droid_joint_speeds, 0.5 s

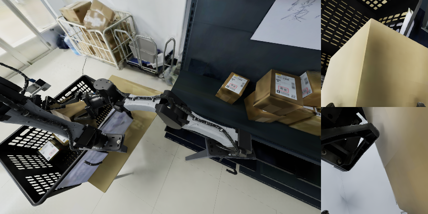R joints 72 168 144 30 -48 117, 97 407 158, -51 86 7, -37 -14 -92, 81. L joints 74 97 72 -83 23 73, 127 514 127, 29 -38 -88, 1 -92 40, 76. Camera -84 -4 552, 48 5 -88, 5 -100 -3

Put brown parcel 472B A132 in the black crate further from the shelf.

[-0.11, -0.29, -0.49, 0.17, -0.11, -0.02, 0.13, 0.24, 0.14, 0.23, -0.13, -0.07, 0.23, 0.12]
